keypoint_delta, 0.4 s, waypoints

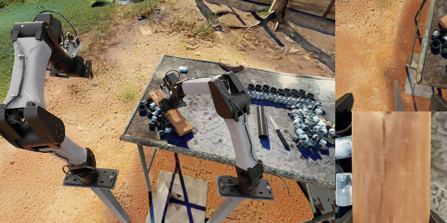R 5 721 663, -26 91 32, 86 7 51, 76. L -342 429 568, 2 88 47, 100 1 -6, 92. Camera 745, 0 75 66, 100 0 0

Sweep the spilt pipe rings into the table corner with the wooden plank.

R471501479524502519480494493 L500500500
